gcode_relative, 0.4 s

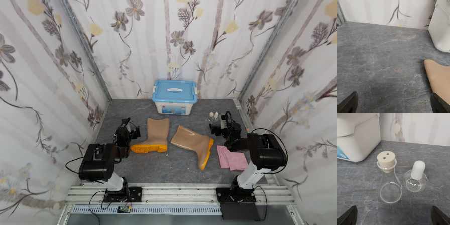R 424 -281 86, 90 23 -37, 23 -97 -4, 93. L 391 313 92, 92 0 -39, 4 -100 9, 93. Camera -134 51 882, 64 1 -77, 0 -100 -1

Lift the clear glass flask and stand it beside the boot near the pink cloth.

T1 G91 G1 X5.9 Y4.2 Z2.0 A0.2 B-1.1 C1.7 S93.0
